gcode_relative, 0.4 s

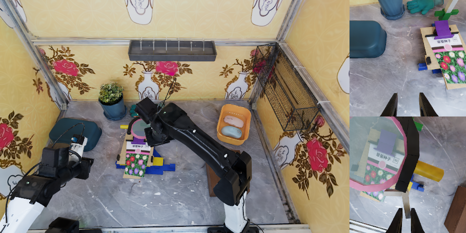R 305 -17 242, 34 11 -93, 29 -96 -1, 12. L 237 257 202, 69 -14 -71, -20 -98 0, 29. Camera -133 -62 902, 64 -2 -76, -2 -100 1

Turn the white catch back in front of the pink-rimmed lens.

T1 G91 G1 X0.0 Y0.1 Z-0.2 A-0.4 B0.0 C0.2 S11.6
T2 G91 G1 X0.0 Y0.0 Z0.0 A0.0 B0.0 C0.0 S30.2
